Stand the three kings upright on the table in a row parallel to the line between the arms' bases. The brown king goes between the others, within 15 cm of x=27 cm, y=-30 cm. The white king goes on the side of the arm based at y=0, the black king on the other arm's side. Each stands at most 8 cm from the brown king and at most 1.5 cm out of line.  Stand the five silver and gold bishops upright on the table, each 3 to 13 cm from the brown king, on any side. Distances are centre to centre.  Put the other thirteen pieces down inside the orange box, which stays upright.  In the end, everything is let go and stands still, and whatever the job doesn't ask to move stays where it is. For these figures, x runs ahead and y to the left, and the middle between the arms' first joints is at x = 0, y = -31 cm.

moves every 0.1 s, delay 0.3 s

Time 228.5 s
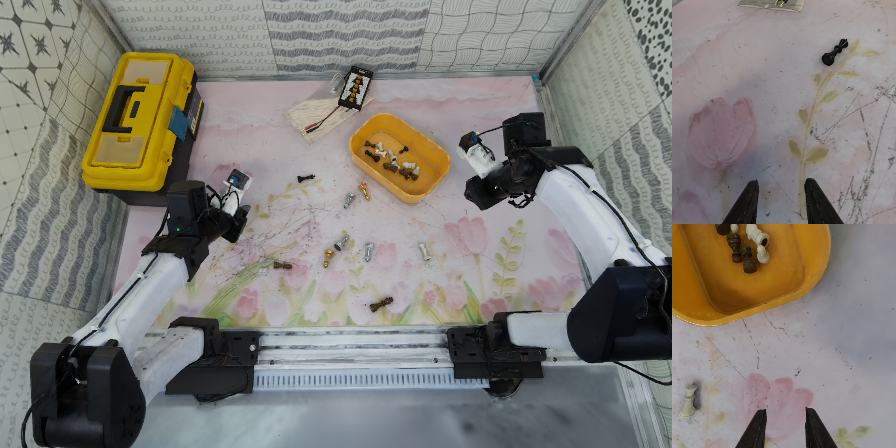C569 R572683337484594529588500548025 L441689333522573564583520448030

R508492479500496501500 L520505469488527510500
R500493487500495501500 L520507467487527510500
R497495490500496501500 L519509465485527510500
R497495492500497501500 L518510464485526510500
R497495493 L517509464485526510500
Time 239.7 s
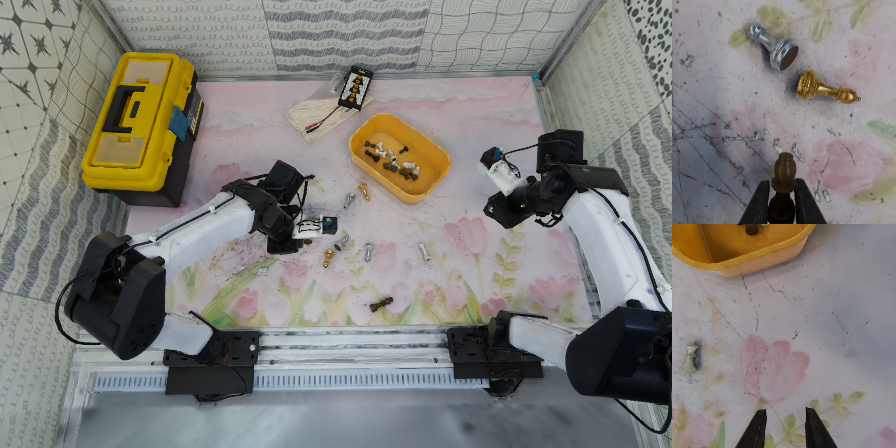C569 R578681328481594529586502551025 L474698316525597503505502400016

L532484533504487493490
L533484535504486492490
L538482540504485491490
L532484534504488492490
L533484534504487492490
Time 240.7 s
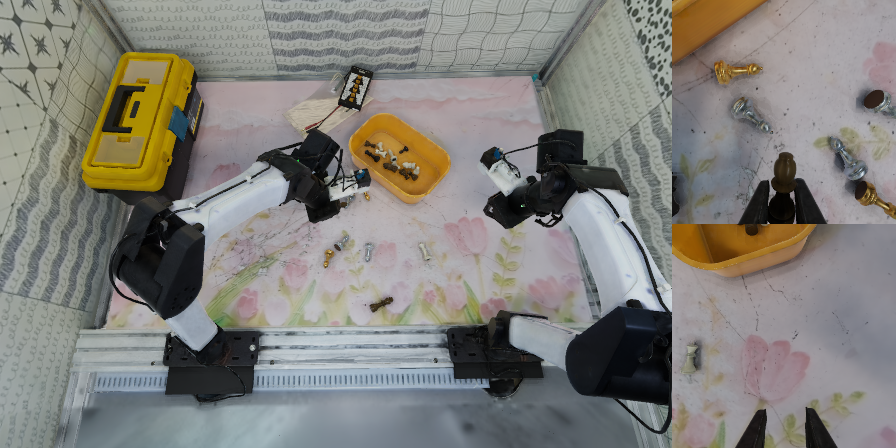C569 R578681328481594529586502551025 L496692336536592514531503405016

L536482542506484493490
L530484537506487494490
L530483536506486494490
L531483538506485493490
L535482542506484492490
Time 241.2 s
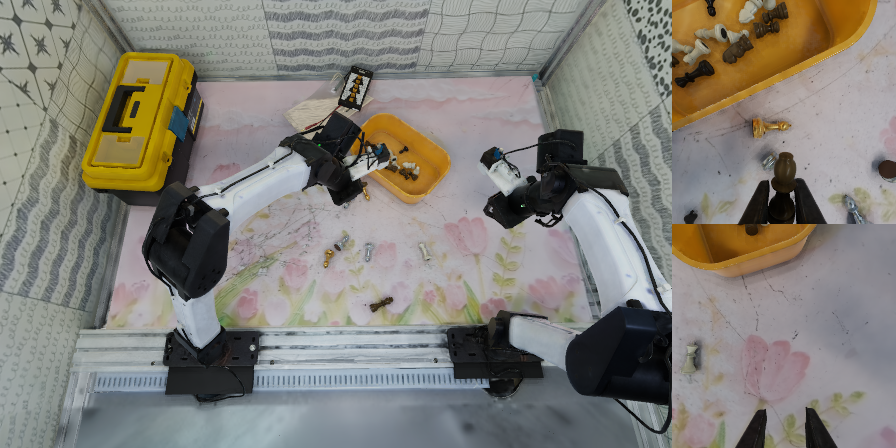C569 R578681328481594529586502551025 L508689347540589521543502410016

L529485535506486494490
L529487535506486494490
L531487537506485493490
L535487542506484492490
L528489535505486494490
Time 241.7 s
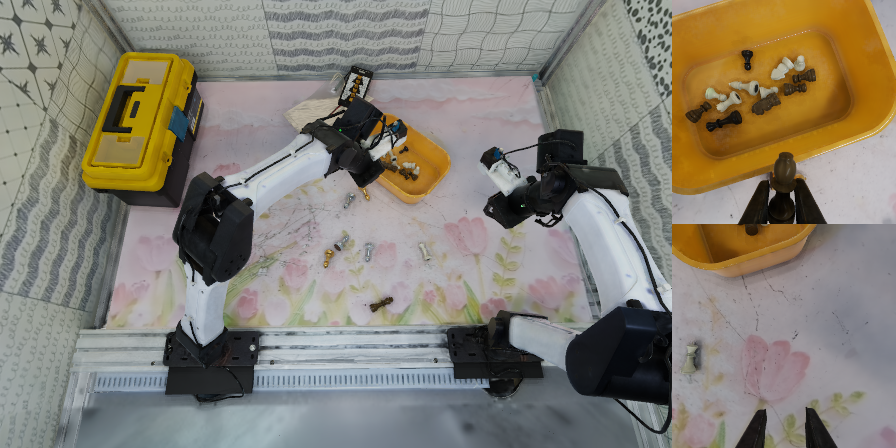C569 R578681328481594529586502551025 L518686357542586529554502416016

L526496533505486494490
L526502533504485494490
L531507537504484494490
L525506530504486495490
L518515523504488496490
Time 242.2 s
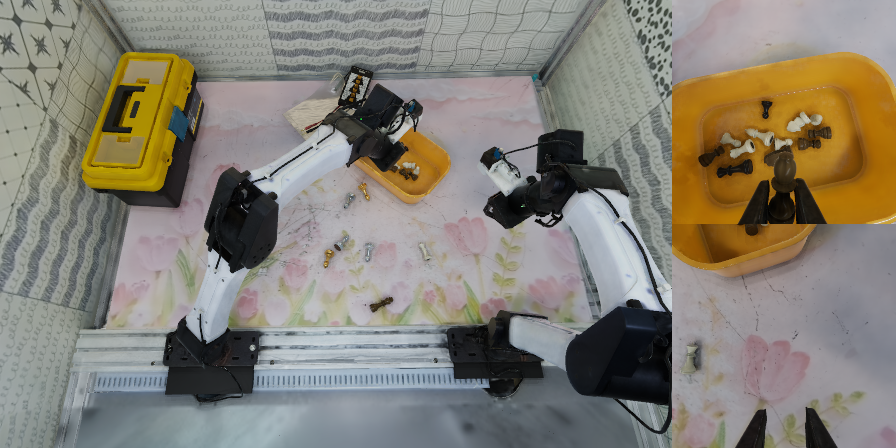C569 R578681328481594529586502551025 L529686368544582537564501423016

L511519517503490497490
L512518520505491496490
L511514519506492496490
L510509517506493496490
L509503516507494495490
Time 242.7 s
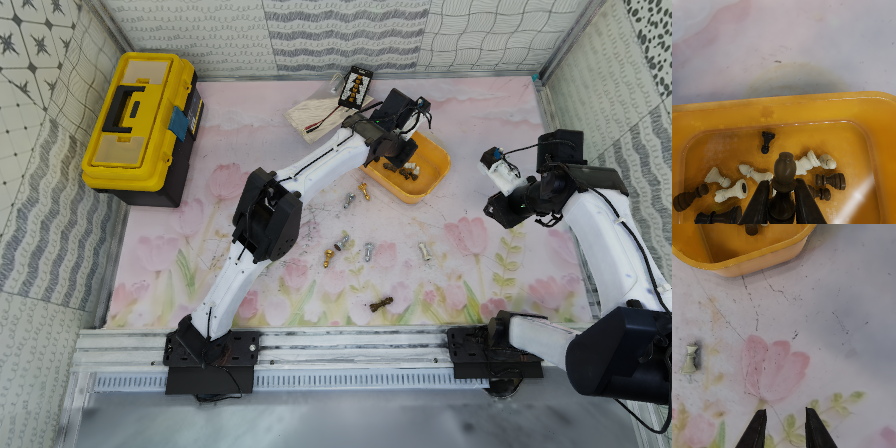C569 R578681328481594529586502551025 L536695374542581540571498429016

L508504514506495496490
L506508511505496497490
L505509511505496498490
L504508510504496498490
L505507510505496498490
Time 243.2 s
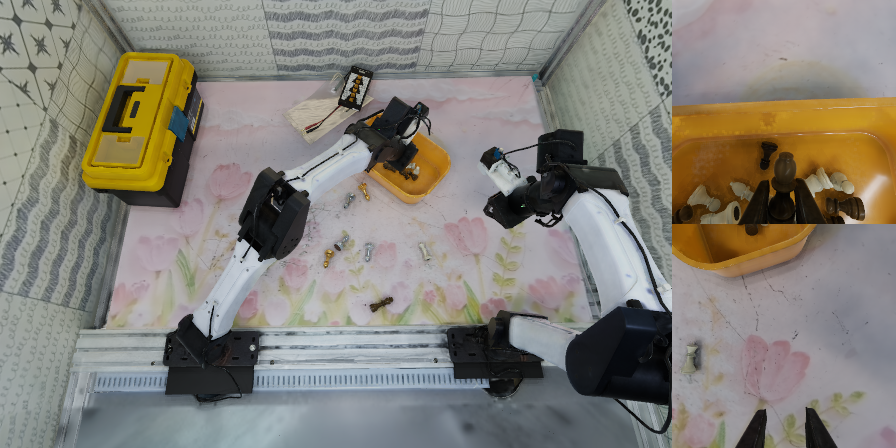C569 R578681328481594529586502551025 L537700376543580543572498431016

L504508510504496498490
L504509510504496498490
L504506510504496498490
L503504509504496498490
L503501509504496498490
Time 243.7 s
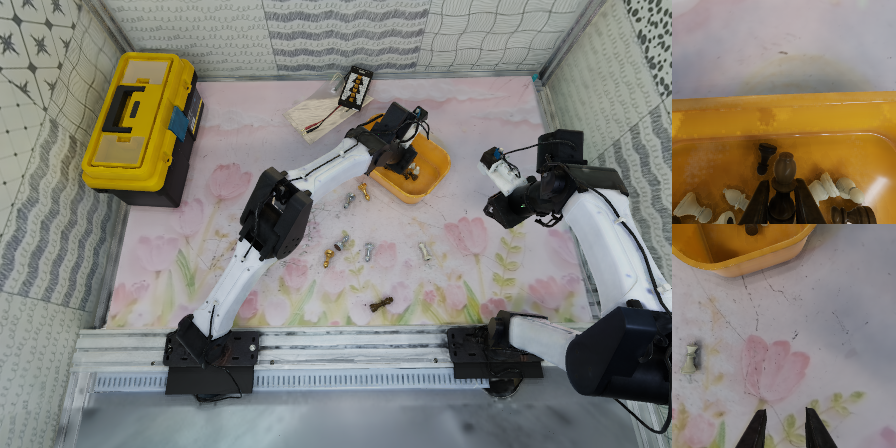C569 R578681328481594529586502551025 L537704376543580543572498431016

L503499510504496498490
L504497510504496498490
L504497510504496498514
L504497510504496498512
L504497510504496498510
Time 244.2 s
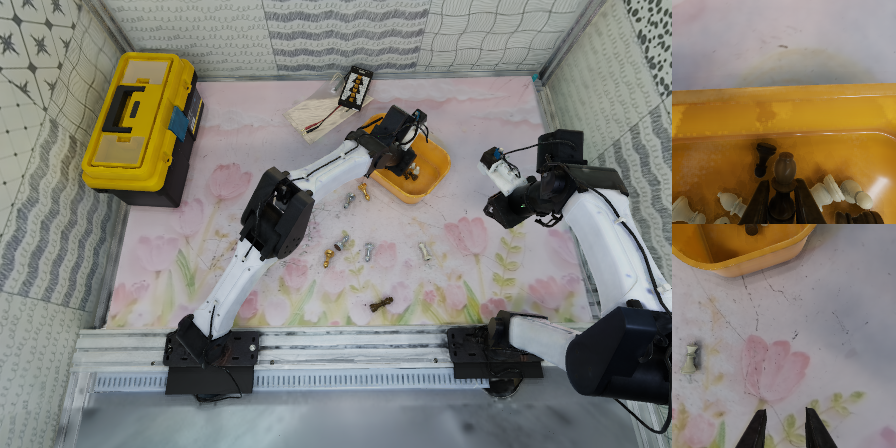C569 R578681328481594529586502551025 L537705376543580543572498431016

L504497510504496498500
L503497509504496498500
L503495508504497498500
L503493506503498499500
L503494504
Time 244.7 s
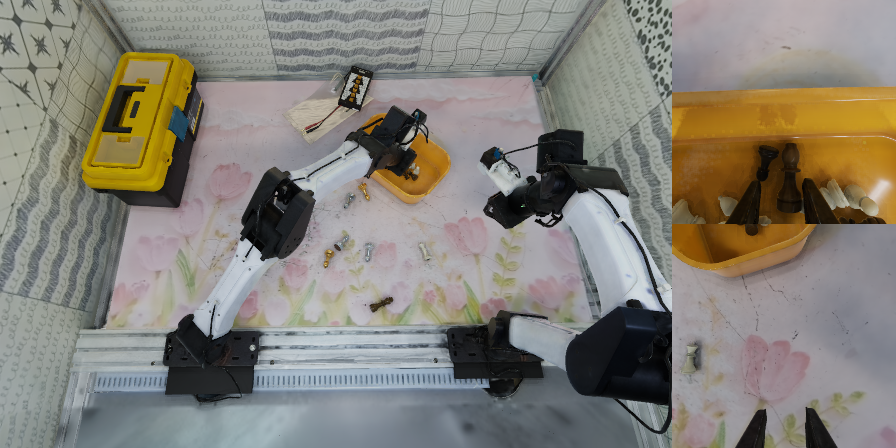C569 R578681328481594529586502551025 L537706377542579544574498433027

L503495502
L502497501
L502498500
L501498500
L501498501
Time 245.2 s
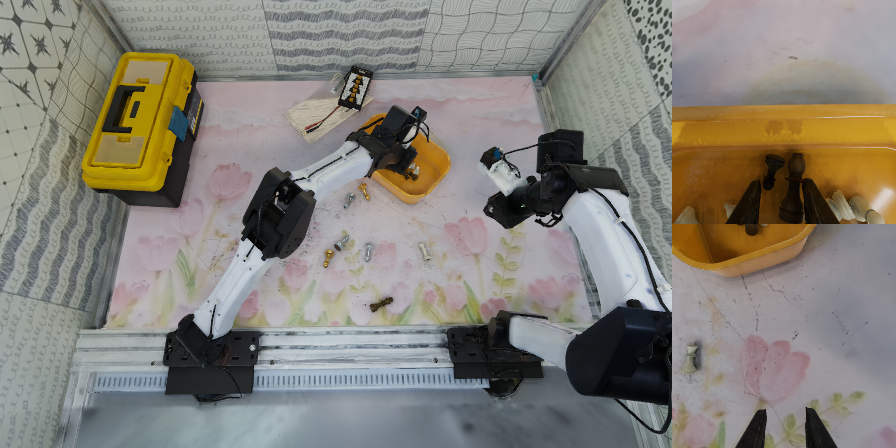C569 R578681328481594529586502551025 L538705378542578547575499434027

L501498501
L501498501
L501498501
L501498500
L501498500
L501498500
L501498500
L501498500
L501498500
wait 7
R500493500500500500506 L500493500
R500486500500500500506 L500485500
R490488495499501499500 L497471499
R481494489498503499500 L494462496
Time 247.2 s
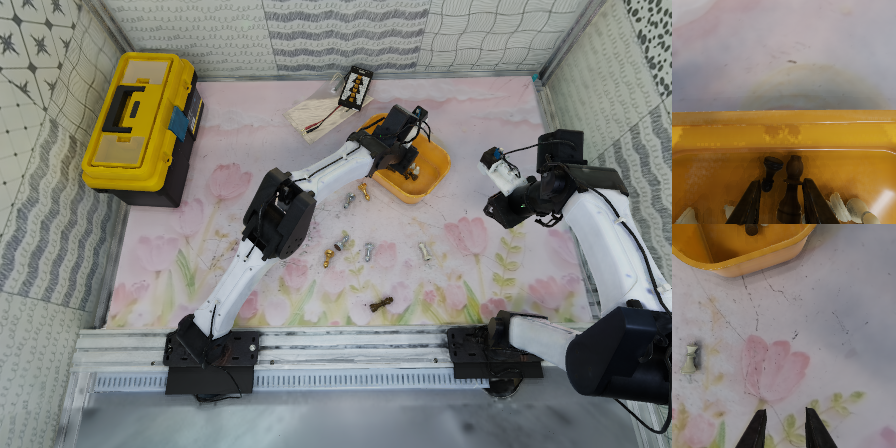C569 R578680328481594529586502551027 L538704379542577547575500434027

R477501483496504499500 L492459495
R475513480494506498500 L481455490500499500500
R475526477492508497500 L472449487
R472534476491509496500 L463447484502498498500
R484525486495509496500 L473453492503498496500
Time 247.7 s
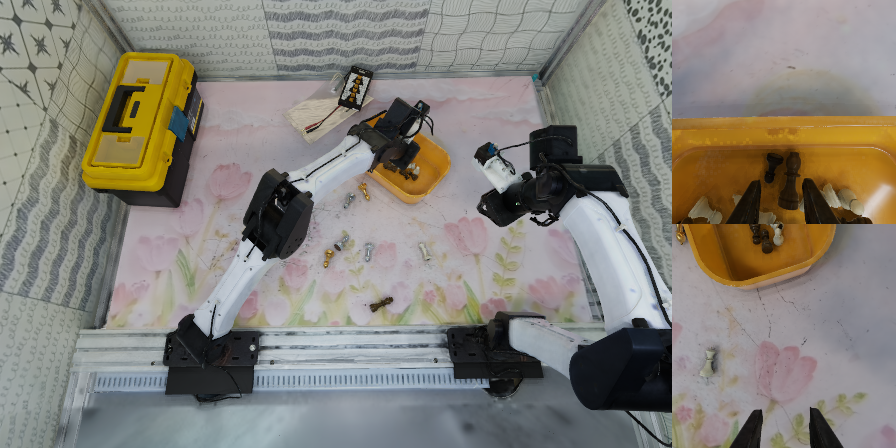C569 R571675327481593531586501551030 L537699378541579546575500434027

R485522491497510497500 L472463493504497496500
R484523492499511497500 L466475492503497497500
R476529487498509496500 L456482486502497498500
R483523489498508497500 L467476494504497497500
R488520494499509497500 L469470496506497495500
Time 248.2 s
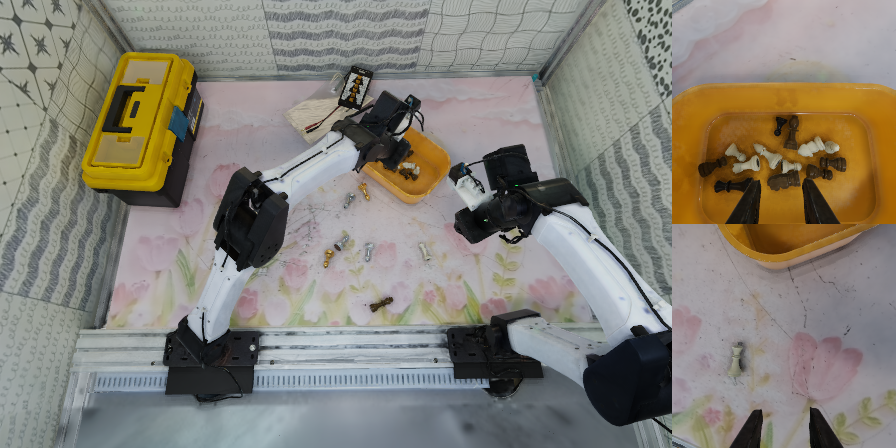C569 R561685319485596523589503546030 L527689369539580545576499435027

R489521495499509496500 L469471494506498495500
R485527491498508496500 L460478487504498496500
R489524492497506496500 L468479493504498497500
R494521495498507496500 L469478493505498496500
R496519498500506496500 L468480490505499496500
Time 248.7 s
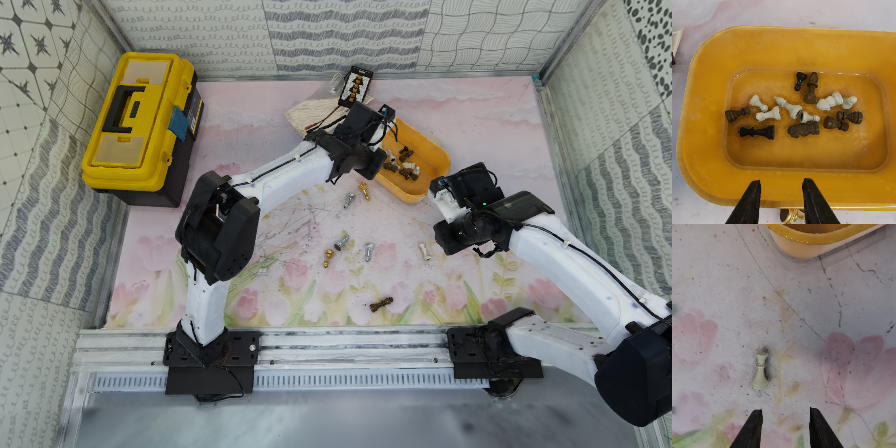C569 R552692314487597521591503541030 L513688363536581545579499438027

R495522495499504496500 L459485483504499497500
R499520495499503496500 L469482490504500497500
R502517498500503497500 L470481491505500497500
R503515499500502497500 L470483488505501497500
R504515499500501497500 L461488481503501498500
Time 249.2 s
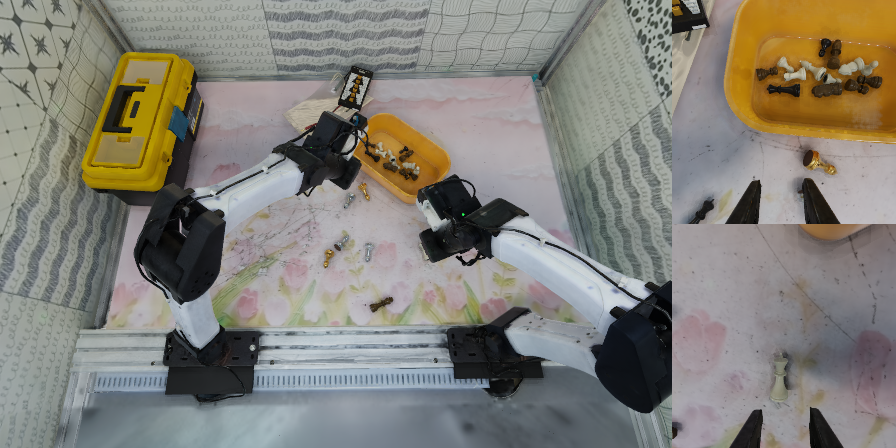C569 R548697312489598519593503537030 L499686357534581548582499443027

R504513498500501496500 L469487487503501498500
R504512497500501496500 L470485488504501497500
R504510497500501496500 L469488484504501497500
R505510497499500496500 L461492479502501498500
R505509497499500496500 L470490485503501498500
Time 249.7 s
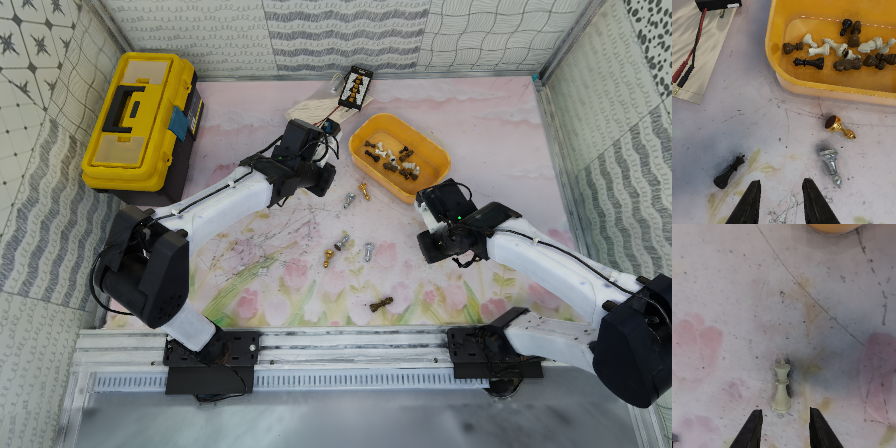C569 R548699313489597520593503536030 L487683353533580550583500445027

R505509496499500496500 L472489486503501498500
R505509496499500496500 L469493481
R505509496499500496500 L461496476501501499500
R505509497499500496500 L469495481
R505509497499500496500 L471495480
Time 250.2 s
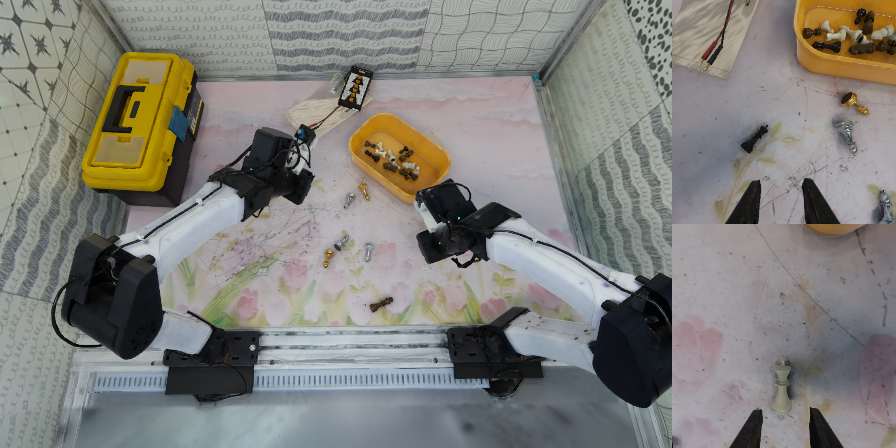C569 R547700313489597520593503535030 L474682347533579552585499448027

R505509497499500496500 L469498478500503500500
R505509496499500496500 L461501472499502500500
R505509496499500496500 L471500476
R504508497499500497500 L474500476500503500500
R504506497 L472502475499503500500
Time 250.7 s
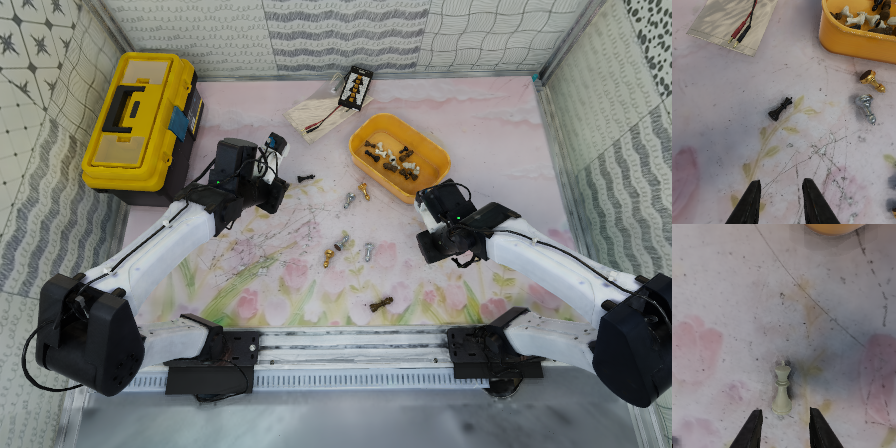C569 R548700313489597520593503535030 L459681342530579554587500452027

R503506497 L463503471
R504506497 L473502477499503500500
R504506497 L479502476499505499500
R503506497 L482504476498505499500
R503506497 L479504475498504499500
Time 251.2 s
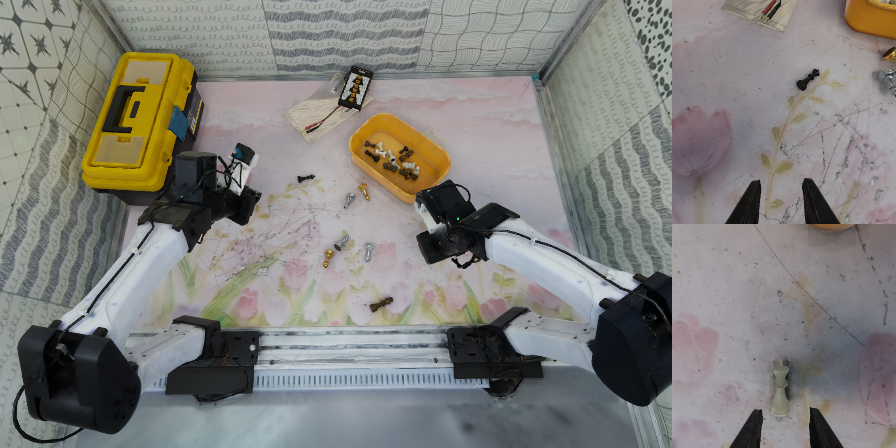C569 R548700313490597520594503535030 L445679336527578556590500456027

R504505497 L485503479499504499500
R504505497 L491503480499505499500
R503505497 L493504481499505498500
R503505497 L493504482499505498500
R504506497 L494503484500505498500
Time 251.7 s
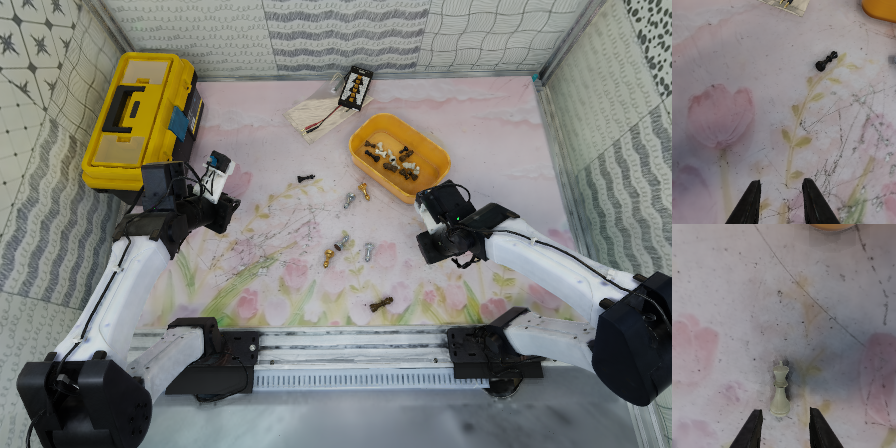C569 R548700313490597520594503535030 L437679331527579555590500456027

R504506497 L497503485500505498500
R504506497 L500503486500504498500
R504505497 L500503486500504498500
R503505497 L499503487500504498500
R503505498 L498503487500503498500
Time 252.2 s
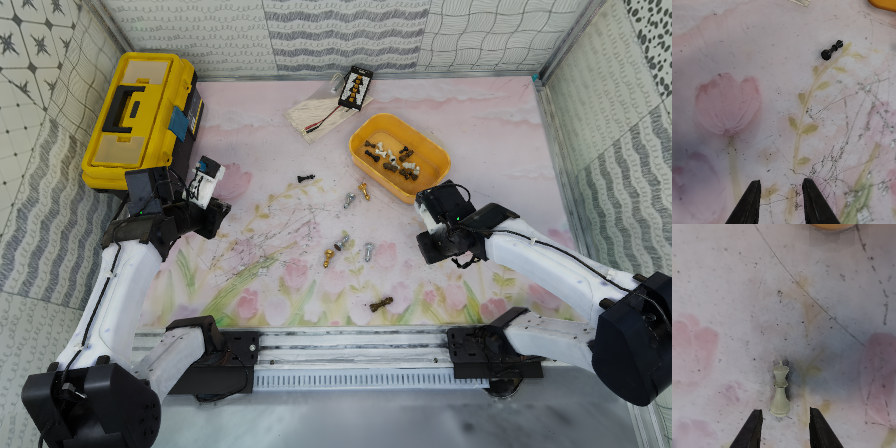C569 R548700313490597520594503535030 L433679329527579555590500456027

R503504498 L500503488500504498500
R502504498 L504502489500504498500
R502504498 L505502490500504498500
R502504498 L505502491500504498500
R502504498 L505501491501503498500
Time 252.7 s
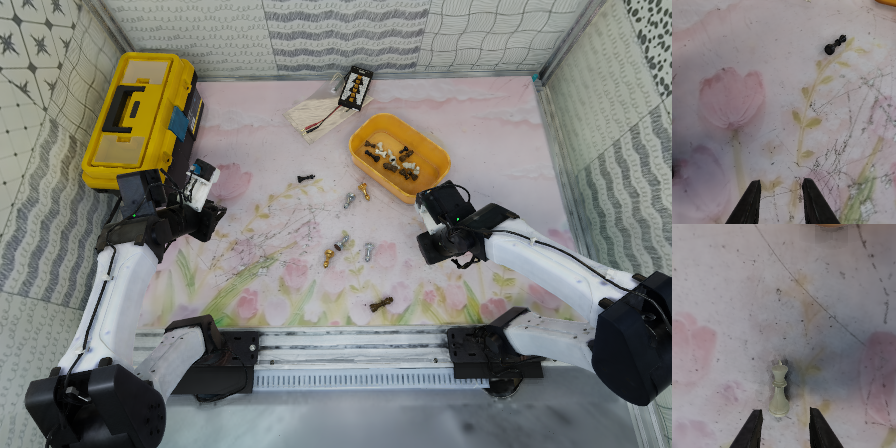C569 R548701312490598520594502535030 L430679328527580554590500456027

R502504498 L505501491501503498500
R502503498 L505501492501503498500
R501502499 L505502492500503498500
L505502492500503498500
L505502492500503498500
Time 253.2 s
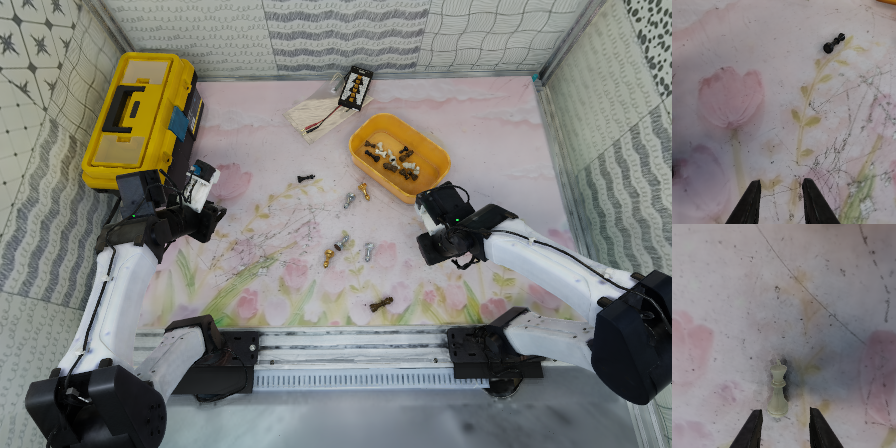C569 R549702312492598519593501535030 L431679327527579555590500456027

L505502492500503498500
L505502492500503498500
L505502492500503498500
L504502492500503498500
L503501495
L501501497
hold
